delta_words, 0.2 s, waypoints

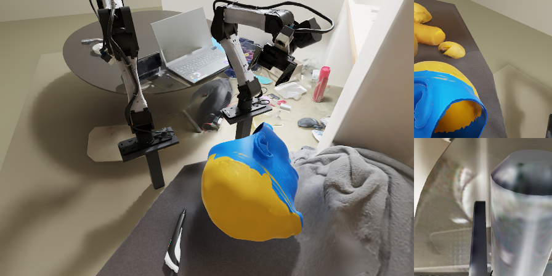R -315 540 986, 17 98 6, -63 6 78, 10. L 169 394 648, -59 17 -79, -80 -23 55, 89. Camera 1007, 0 72 70, 100 0 0

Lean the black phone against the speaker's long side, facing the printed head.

R left 1 down 14 near 7 tipnear 3 ccw 1 tipright 1 close 10 L right 0 close 1
